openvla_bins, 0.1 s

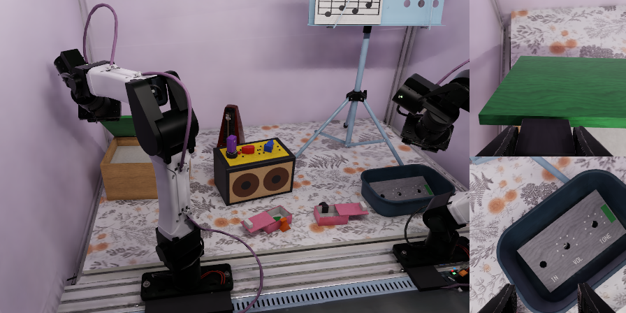R 459 -33 933, 16 31 94, 90 34 -26, 33. L -339 -114 997, -4 14 99, 100 -6 5, 30. Camera 688, 1 -85 -52

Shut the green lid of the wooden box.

128 128 128 128 128 128 92 129 136 128 126 128 127 70
